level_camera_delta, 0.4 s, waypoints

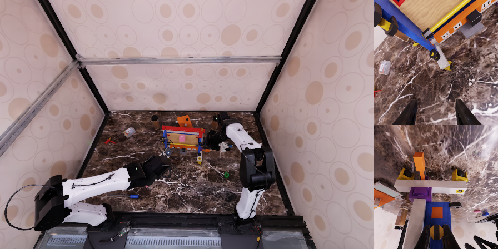R 93 762 482, -53 84 10, -13 4 -99, 14. L -153 744 379, 5 67 74, 74 47 -48, 51. Camera 885, -1 77 64, 100 1 0

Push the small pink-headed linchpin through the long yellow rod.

R503501501500501499498 L469520482467465491501
